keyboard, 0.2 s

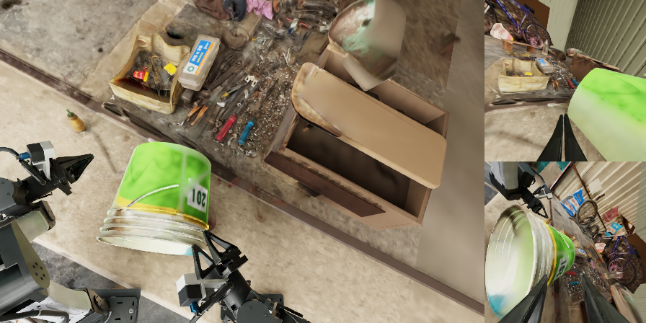R 50 608 27, -58 21 79, 43 -75 51, 46. L -249 739 245, 78 -1 63, 60 -30 -75, 0. Camera 908, 21 92 33, 98 -22 0

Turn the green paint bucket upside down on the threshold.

R> d6 f2 w8 k3 j3 L> d5 f6 s4 i2 q1 j2
